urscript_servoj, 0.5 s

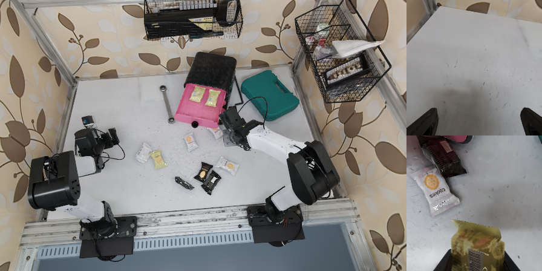R joints 29 82 48 -32 16 21, 300 -191 87, 48 -5 -88, 5 -100 8, 40. L joints 10 89 23 34 5 -4, 373 357 70, 85 6 -52, 14 -98 11, 90. Camera -193 -37 969, 50 -3 -87, -8 -100 -1
servoj([0.5078, 1.4336, 0.8370, -0.5514, 0.2859, 0.3730]) # right
rq_move(142) # right
servoj([0.1796, 1.5499, 0.4005, 0.6021, 0.0804, -0.0768]) # left
rq_move(0) # left

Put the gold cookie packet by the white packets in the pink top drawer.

servoj([0.5066, 1.4299, 0.8755, -0.5895, 0.2808, 0.3906]) # right
rq_move(153) # right
